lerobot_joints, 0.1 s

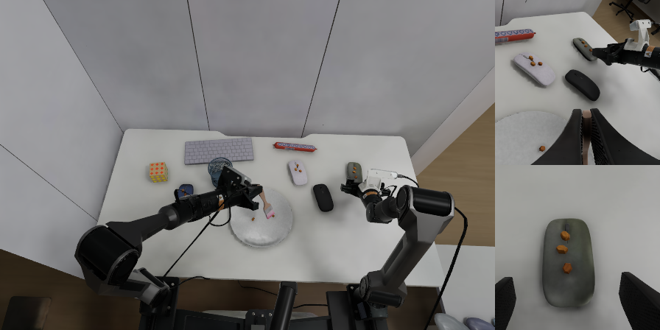R joints -12 111 -30 -6 -43 2, 395 -363 62, 80 -8 -60, -10 -99 -1, 79. L joints -32 84 -35 53 -31 -66, 280 19 220, 45 -79 -41, -65 -61 46, 5. Camera -109 46 1029, 50 1 -86, 2 -100 0
{"right_j1.pos": -11.8, "right_j2.pos": 111.0, "right_j3.pos": -30.1, "right_j4.pos": -5.8, "right_j5.pos": -42.7, "right_j6.pos": 1.7, "right_grip.pos": 79, "left_j1.pos": -31.7, "left_j2.pos": 83.8, "left_j3.pos": -34.6, "left_j4.pos": 53.1, "left_j5.pos": -30.6, "left_j6.pos": -65.8, "left_grip.pos": 5}

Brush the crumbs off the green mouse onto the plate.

{"right_j1.pos": -11.9, "right_j2.pos": 111.1, "right_j3.pos": -30.2, "right_j4.pos": -6.4, "right_j5.pos": -41.7, "right_j6.pos": 1.8, "right_grip.pos": 80, "left_j1.pos": -31.7, "left_j2.pos": 83.8, "left_j3.pos": -34.6, "left_j4.pos": 53.1, "left_j5.pos": -30.6, "left_j6.pos": -65.8, "left_grip.pos": 0}
